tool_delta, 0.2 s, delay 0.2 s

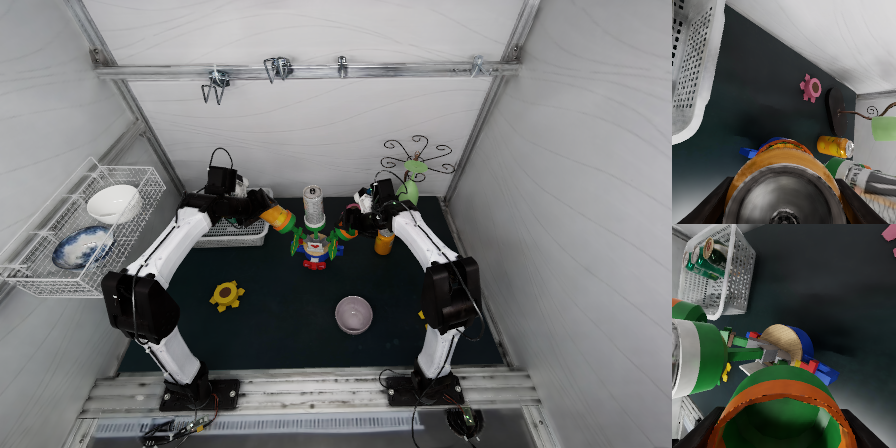R 36 680 563, -64 69 34, 77 62 18, 75. L -219 624 593, 46 67 58, 76 -64 13, 66. Camera 882, 0 76 65, 100 0 0

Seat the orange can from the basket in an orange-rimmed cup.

R500500500500500500460 L490495509502496499460
